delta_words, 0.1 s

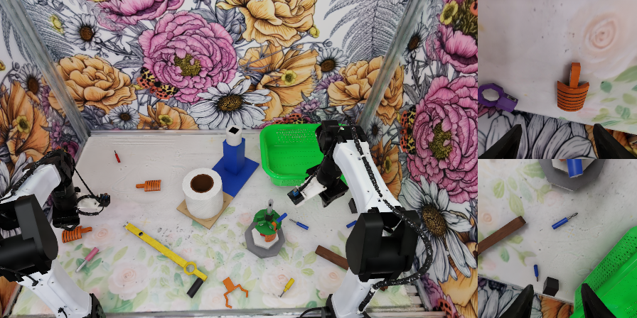R 234 701 455, 0 100 1, -46 -1 89, 49. L -517 801 445, -26 96 -2, 30 6 -95, 73. Camera 876, 0 76 65, 100 0 0

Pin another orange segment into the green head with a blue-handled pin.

R tipaway 0 open 1 L right 3 down 10 near 17 tipnear 4 tipright 1 open 1
